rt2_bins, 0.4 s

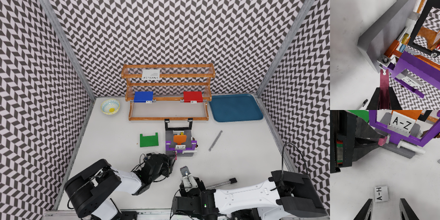R 142 -23 71, 75 15 -64, 32 -93 17, 40. L 258 36 60, 65 -62 -45, 55 -2 83, 13. Camera -104 64 875, 64 1 -77, -1 -100 -2

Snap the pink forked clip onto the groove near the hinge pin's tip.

0 128 128 128 128 128 128 145 128 128 128 128 128 128 255
